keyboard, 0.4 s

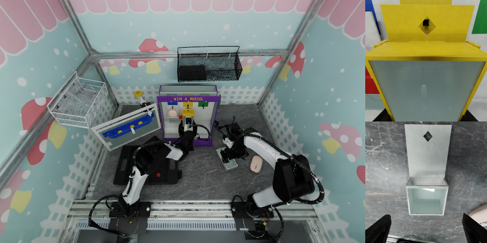R 273 803 367, -1 100 -1, 95 1 30, 92. L 28 747 587, 1 4 100, 100 2 -1, 66. Camera 881, 0 78 62, 100 1 0

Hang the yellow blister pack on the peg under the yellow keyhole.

L> a1 w2 x16
